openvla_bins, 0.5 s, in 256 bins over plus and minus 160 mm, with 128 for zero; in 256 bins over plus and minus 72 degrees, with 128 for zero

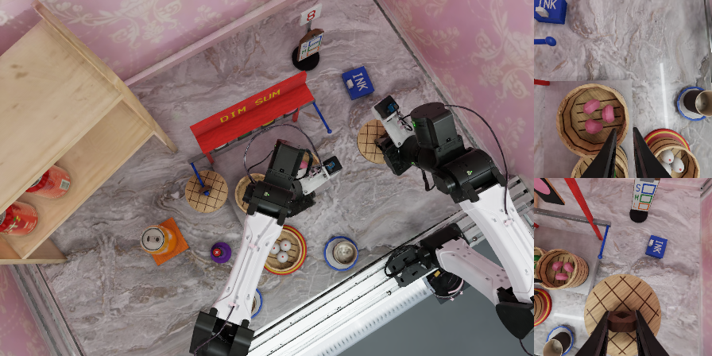R 248 -82 955, -35 -29 89, 78 -61 11, 30. L 84 19 1020, 41 -6 91, 46 87 -15, 21. Camera 1144, 0 -18 -98

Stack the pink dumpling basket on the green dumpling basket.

128 128 128 128 128 128 43 142 126 150 128 125 115 57
